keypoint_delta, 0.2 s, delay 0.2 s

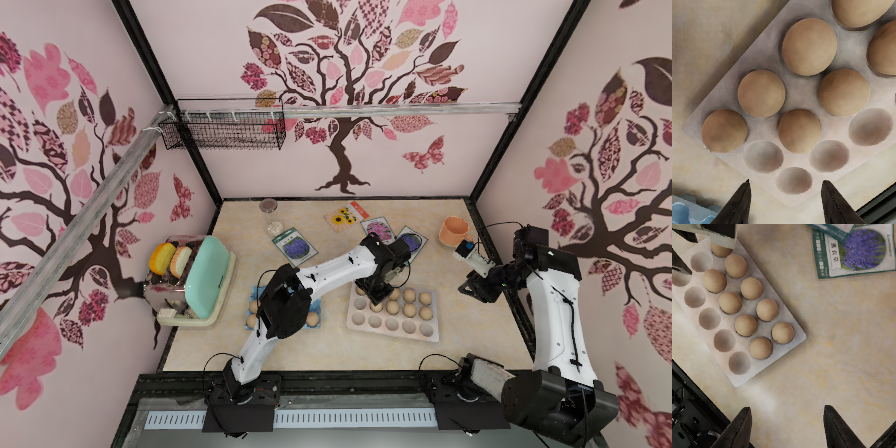R 347 667 345, -34 88 33, 70 1 71, 49. L 105 787 368, 5 100 3, 60 0 -80, 50. Camera 888, -1 77 64, 100 1 0

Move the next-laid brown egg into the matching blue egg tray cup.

R500500500503500503497500497 L518513501496500501503501495
